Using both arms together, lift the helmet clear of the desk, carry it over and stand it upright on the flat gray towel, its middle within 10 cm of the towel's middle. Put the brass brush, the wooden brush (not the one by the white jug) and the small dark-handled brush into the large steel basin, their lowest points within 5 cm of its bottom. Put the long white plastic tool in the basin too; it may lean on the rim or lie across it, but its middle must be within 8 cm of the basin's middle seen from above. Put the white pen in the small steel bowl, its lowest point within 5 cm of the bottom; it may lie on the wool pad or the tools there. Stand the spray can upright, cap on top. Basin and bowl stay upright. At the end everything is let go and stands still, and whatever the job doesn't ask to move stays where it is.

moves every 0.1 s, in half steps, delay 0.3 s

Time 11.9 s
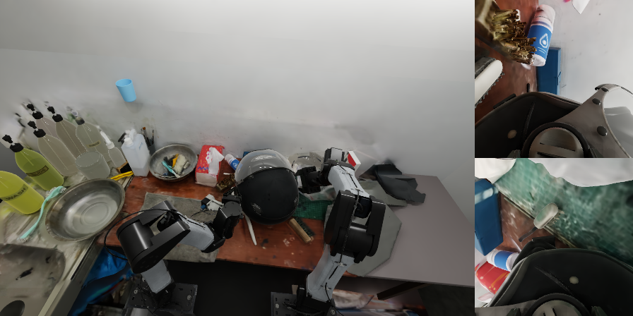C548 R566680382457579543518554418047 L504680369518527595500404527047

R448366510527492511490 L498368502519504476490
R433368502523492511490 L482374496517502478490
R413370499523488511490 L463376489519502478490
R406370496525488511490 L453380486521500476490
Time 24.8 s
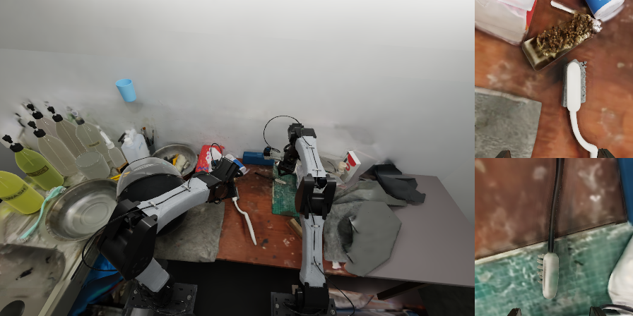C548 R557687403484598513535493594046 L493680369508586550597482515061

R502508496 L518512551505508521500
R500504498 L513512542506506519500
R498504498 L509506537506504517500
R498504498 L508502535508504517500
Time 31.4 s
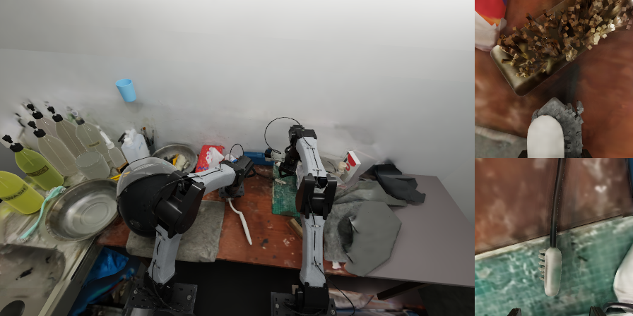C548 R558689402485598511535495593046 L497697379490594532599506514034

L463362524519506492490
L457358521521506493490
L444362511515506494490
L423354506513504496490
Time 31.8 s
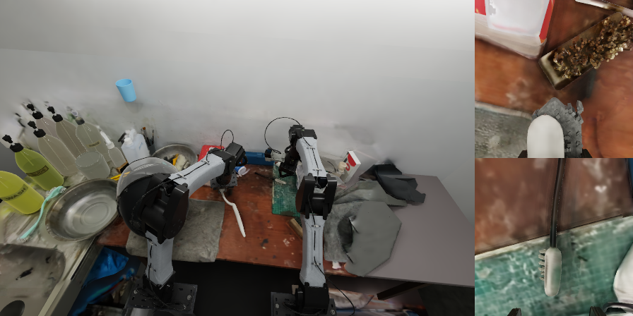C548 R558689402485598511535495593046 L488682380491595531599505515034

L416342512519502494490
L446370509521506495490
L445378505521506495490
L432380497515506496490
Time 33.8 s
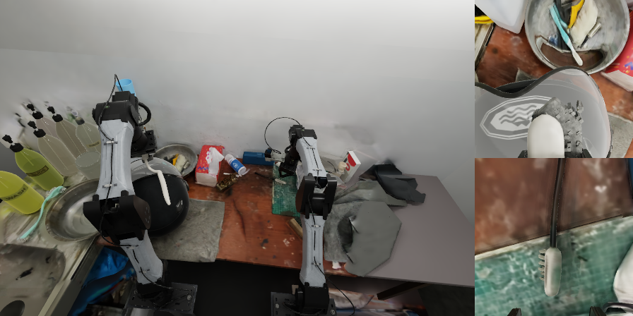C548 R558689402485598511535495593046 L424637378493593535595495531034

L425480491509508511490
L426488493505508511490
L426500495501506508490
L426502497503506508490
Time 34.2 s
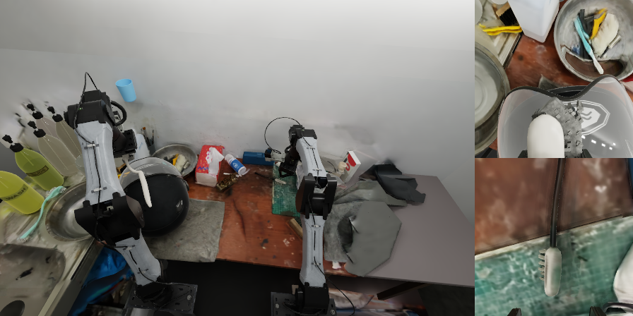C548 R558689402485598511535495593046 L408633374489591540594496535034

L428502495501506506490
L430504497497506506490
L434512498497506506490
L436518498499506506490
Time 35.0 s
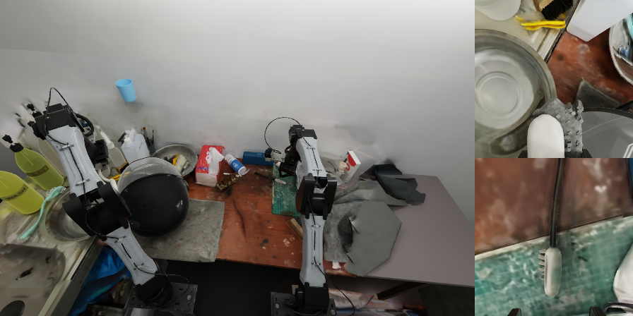C548 R558689402485598511535495593046 L384644372490594532592497539034

L444532499494504499490
L446528499496504500490
L445532501498504502490
L447536501500504504490
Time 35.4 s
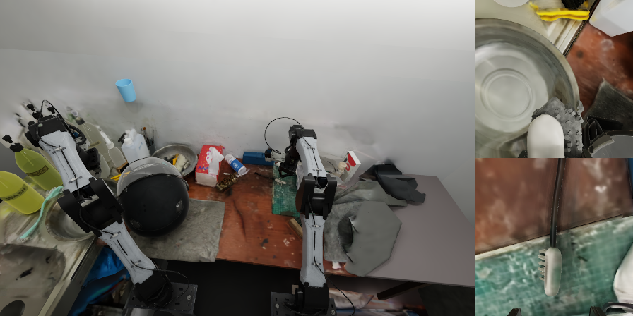C548 R558689402485598511535495593046 L374655371494597524591495542034

L449538502500504504490
L449540502498502502490
L452550500496502500490
L449552502498502502490
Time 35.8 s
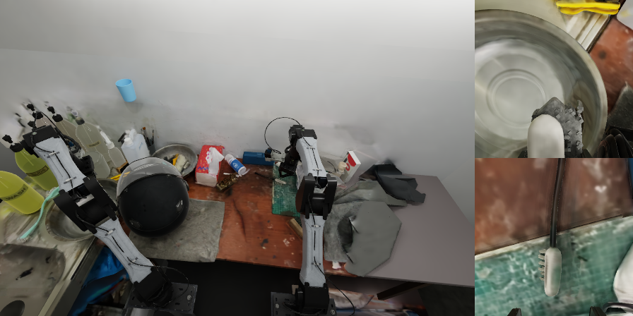C548 R558689402485598511535495593046 L364666370497598520589494545034

L451546502499502506490
L451542504503502508490
L458550501499502506490
L466560496
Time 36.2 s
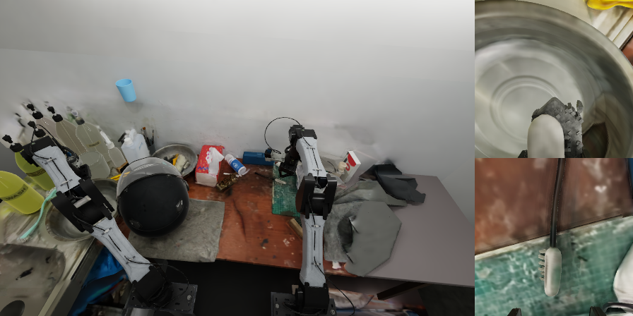C548 R558689402485598511535495593046 L357679369500599516587492548034

L478548495496504501490
L484538496496504501490
L484528498498504504490
L484526500499504506490
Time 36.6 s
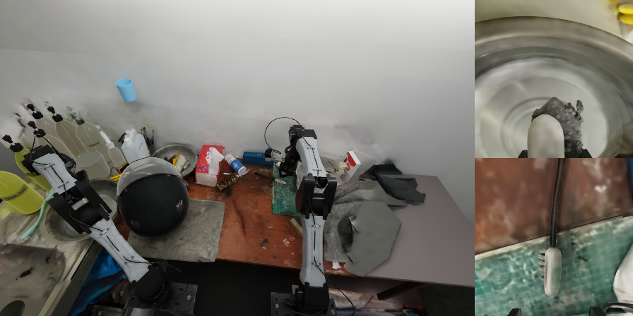C548 R558689402485598511535495593046 L351689369500599516586492550034

L486528496498504504490
L491516495498506504490
L490508499499506506490
L490508499499506506490
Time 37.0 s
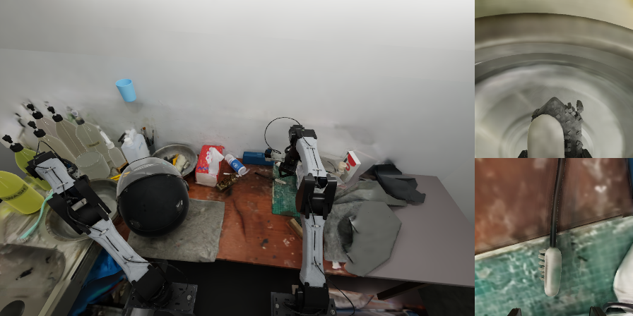C548 R558689402485598511535495593046 L350694369500599516586492551034

L492506499499506506490
L490504499499506506490
L490504499499506506490
L490502499499506506490
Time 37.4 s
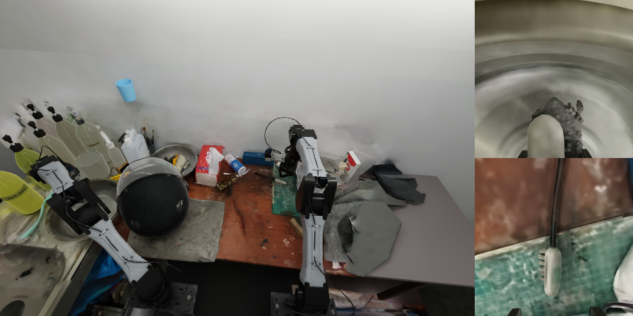C548 R558689402485598511535495593046 L349699369500599515586492551034

L492498499499506506490
L492494499499506506490
L492490501499506506490
L492488501499506506490
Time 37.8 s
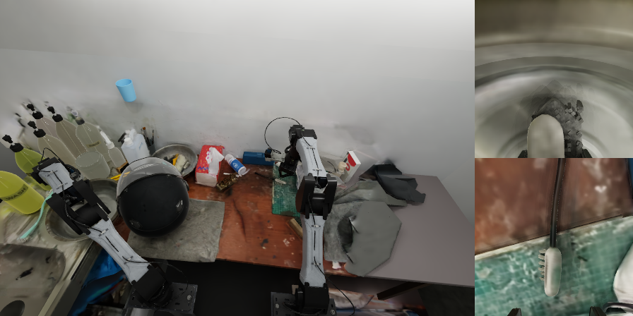C548 R558689402485598511535495593046 L349701369500599515586492551034

L490488501499506506522
L490488501499504506522
L492488503499504506519
L494490501
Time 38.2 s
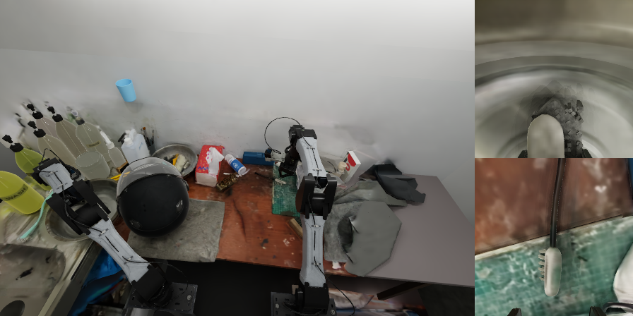C548 R558689402485598511535495593046 L349701369501599515586492550035

L496492501
L498496502
L500496502
hold
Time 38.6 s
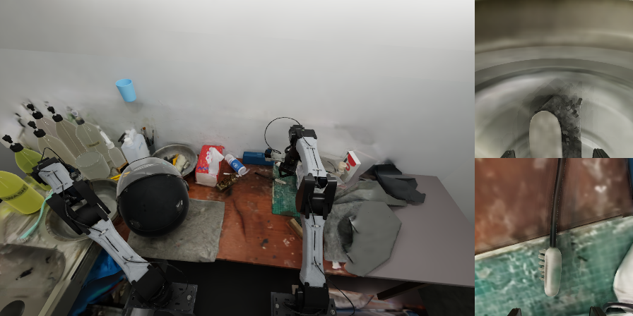C548 R558689402485598511535495593046 L348700369499599515587494548055

L502504500
L502504500
L502504500
L502504500
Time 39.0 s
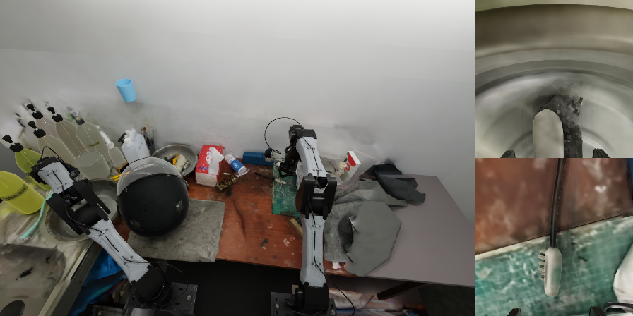C548 R558689402485598511535495593046 L348700369498599515587495548055

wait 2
L504470500
L506436501
L509398509507502507500
L512376520512504514500
L532368518512508516500
L541350525516514520500
L559344528515518522500
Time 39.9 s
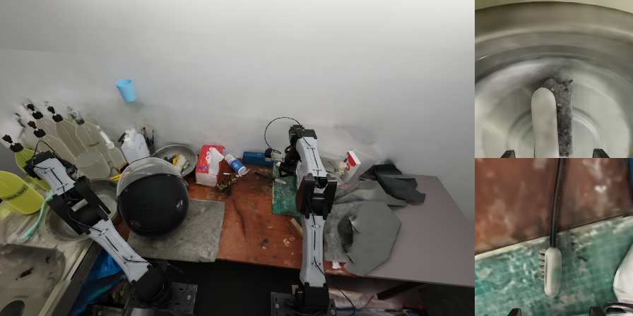C548 R558689402485598511535495593046 L350692368500599513587494548055

L541368523515514522500
L546366522517516522500
L562368518519516523500
L578364518523518527500
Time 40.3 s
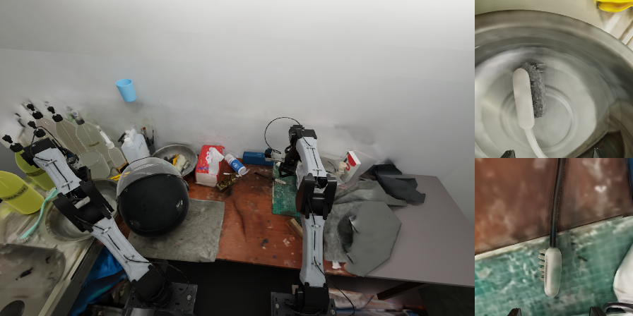C548 R558689402485598511535495593046 L357675371497599516591496542055

L598358520523520525500
L611362518520522521500
L599392516516520518500
L590420509512518514500
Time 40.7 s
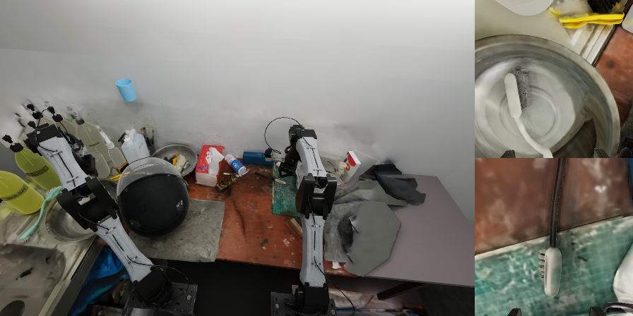C548 R558689402485598511535495593046 L367659375489596525594502533055

L582432504509516511500
L578430504507514509500
L580432504509516511500
L577428510516516514500
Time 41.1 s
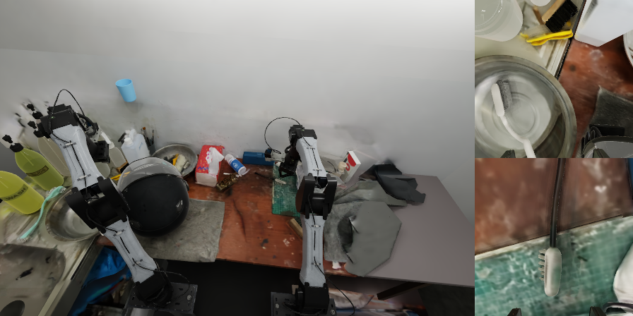C548 R558689402485598511535495593046 L382647379486594531597507522055

L580430506517516512500
L585434499511514509500
L587442499509514507500
L587448501507514505500
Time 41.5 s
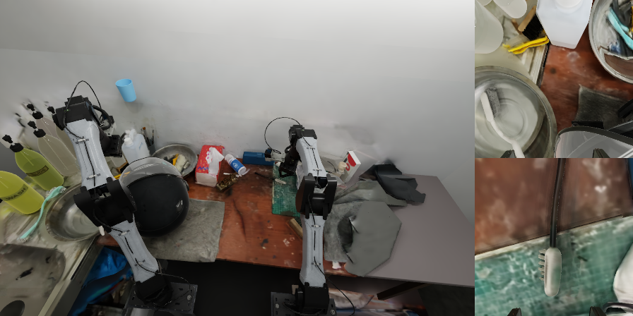C548 R558689402485598511535495593046 L393642382487593534599509513055

L585444499515514508500
L585442499521512509500
L587452495517512506500
L588460491512512503500
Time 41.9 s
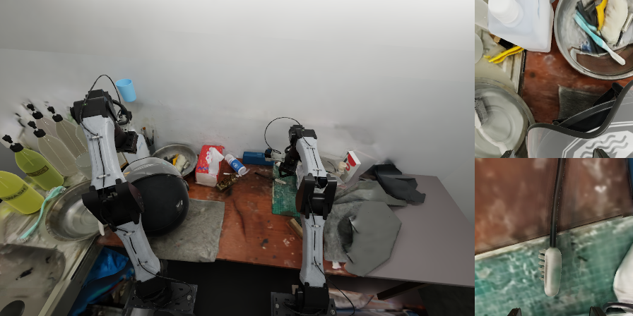C548 R558689402485598511535495593046 L409638385490593535599511500055

L585474495504512500500
L585482495498512500500
L583488496500512500500
L580494508506512503500
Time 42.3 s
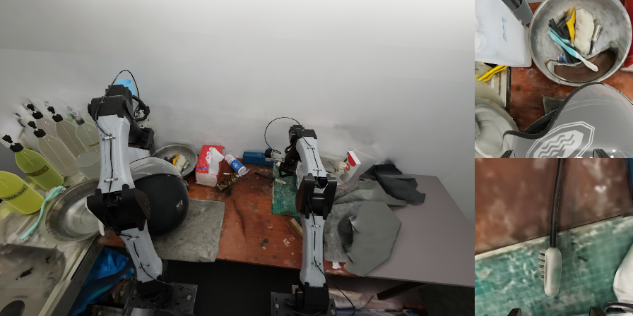C548 R558689402485598511535495593046 L422634386491591541599514491055

L577512510500510502500
L576518502494510501500
L574520503492512501500
L570534507490512503500
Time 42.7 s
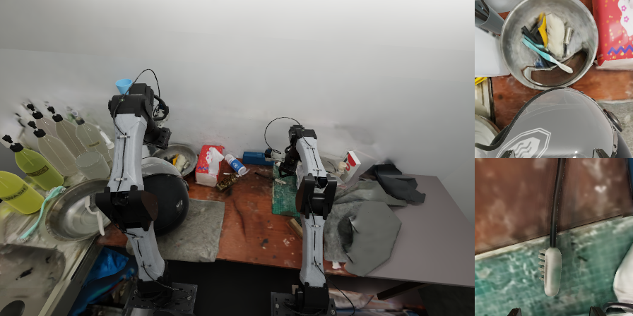C548 R558689402485598511535495593046 L438635387495592539597514479055

L569542513487512504500
L567542510489512505500
L565544512489512505500
L563544510489512505500
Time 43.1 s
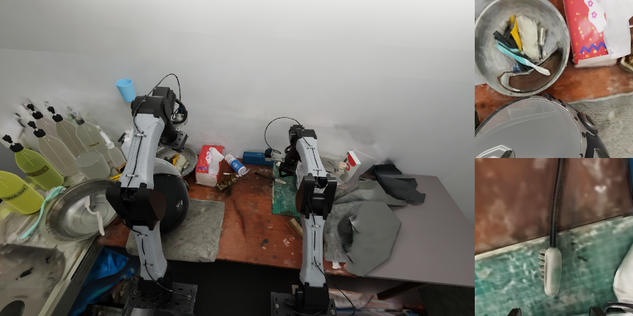C548 R558689402485598511535495593046 L450640389498594534594514469055

L563550512489512505500
L563552514489514507500
L561550516491514507500
L560550518493514507500
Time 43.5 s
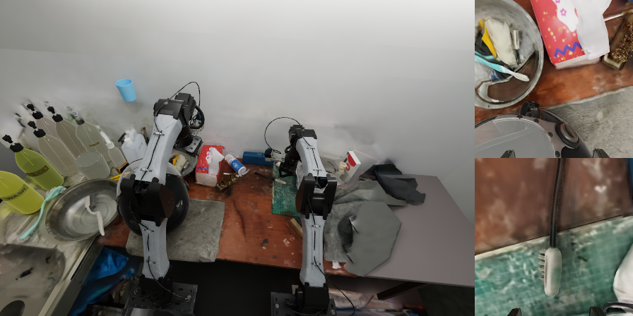C548 R558689402485598511535495593046 L460647390498596528591513460055

L558546517493516507500
L558544519495516505500
L558546519495518507500
L556548517493518507500
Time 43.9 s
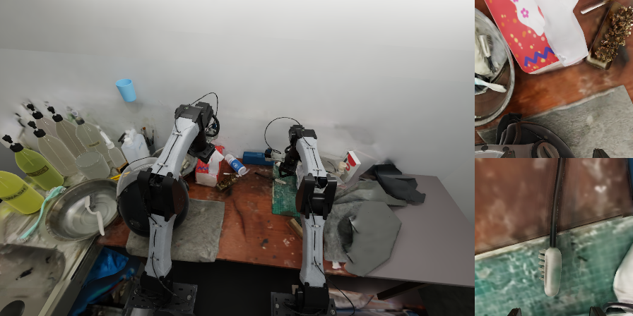C548 R558689402485598511535495593046 L470658392496598519586513450055

L557550515495520507500
L555552515499520506500
L554550517503520504500
L553554515501520504500
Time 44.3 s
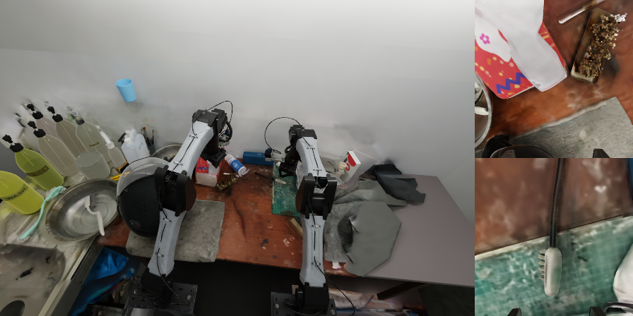C548 R558689402485598511535495593046 L480668395495599514581512442055

L534546504497516506500
L530550502495514505500
L528544503497514506500
L530542506499514506500
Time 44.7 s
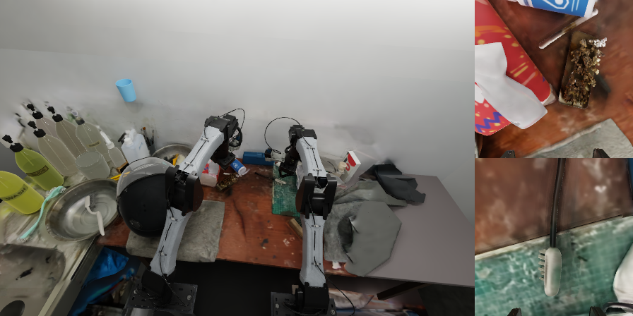C548 R558689402485598511535495593046 L490677398495599515574514434055

L522536501498512504500
L520530501500510504500
L516524502500508504500
L518526500500508504500
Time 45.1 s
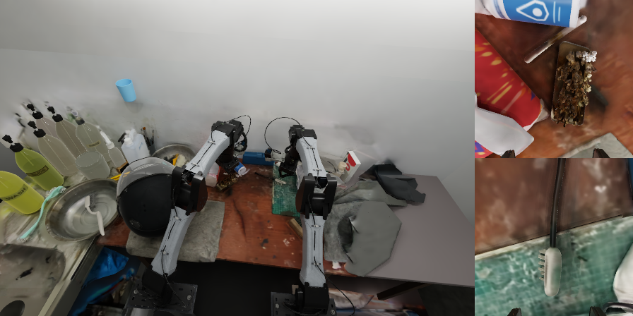C548 R558689402485598511535495593046 L493682399494599515570514430055

L518526500500508504500
L518520502500508502500
L516516502500506502500
L516518504500506502500
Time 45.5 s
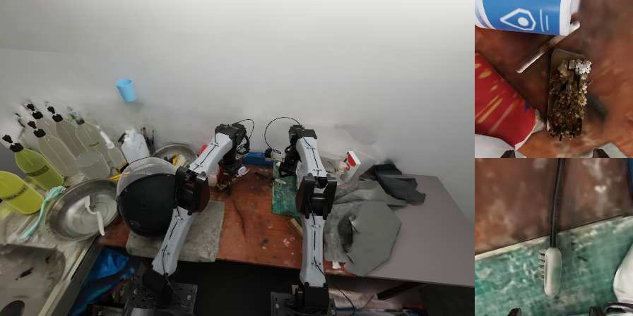C548 R558689402485598511535495593046 L495686400494599514567515428055

L518510504502506500500
L514500504504506500500
L512494503506504499500
L510492503504504499500
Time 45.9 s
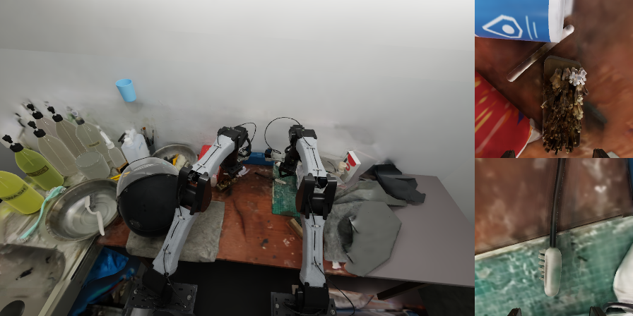C548 R558689402485598511535495593046 L496690400493599513566514426055

L506494499
L506494497
L506494497
L506494497
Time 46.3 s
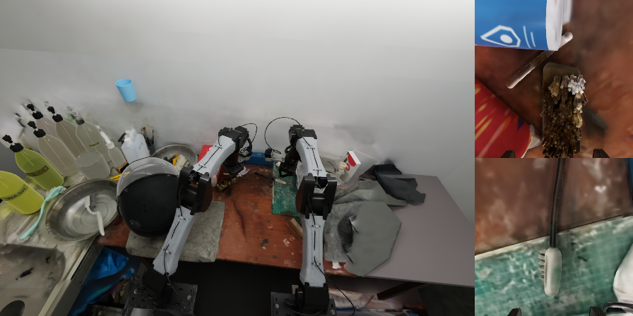C548 R558689402485598511535495593046 L497690401494599514565515425055

L504494499
L500494500
L500494502
L500494502
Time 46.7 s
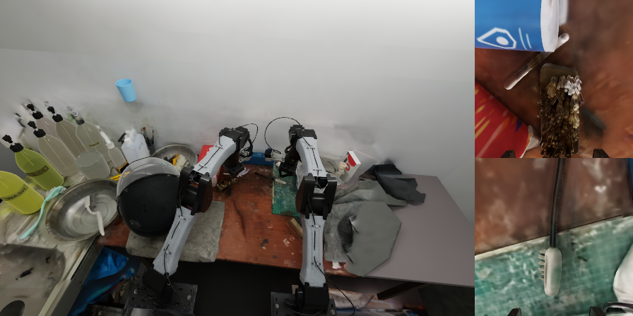C548 R558689402485598511535495593046 L498690400494599514564515425055

L500494502
L500494502
L500494502
L500494502
L500496502
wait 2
R502522500498502502500 L500520502498498502500
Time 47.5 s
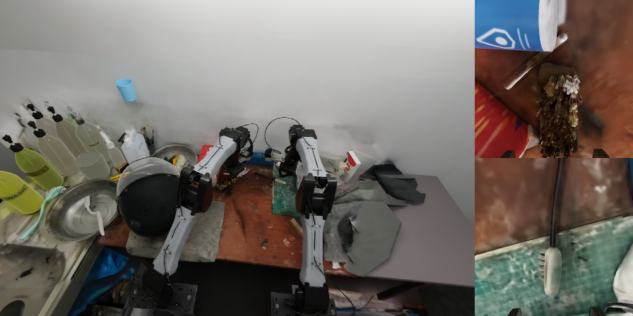C548 R558689402485598511535495593046 L498690400494599514564515424055

R504544499494502501500 L500542504
R505560495490504501500 L501562506494498503500
R505562495490504501500 L496576500487496504500
R505560495490506501500 L494574497485496504500
R507562493488506500500 L496570498487496504500
R507560493488506500500 L500558500490498503500
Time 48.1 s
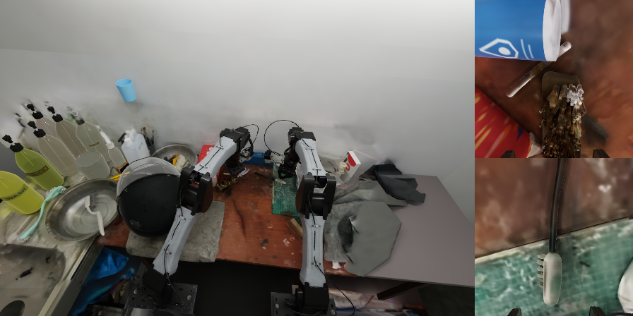C548 R558693403485598511535495593046 L499692402494599515564516425055

R507564493488504500500 L502546502494498501500
R507568491488504500500 L502542502494496499500
R507568489486504500500 L500542500494496499500
R507560489486504500500 L500540500494496499500
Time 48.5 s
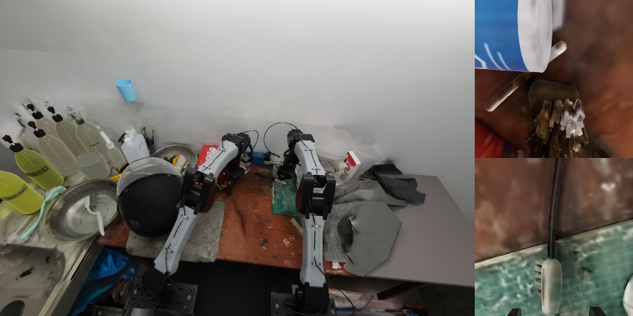C548 R558696403485598511537496593046 L499700401491599510563513424055

R507558491488504500500 L500542500494498501500
R507558491490504501500 L498546500494498501500
R507558491490504501500 L498546500494498501500
R507552489488504500500 L498540500494496499500
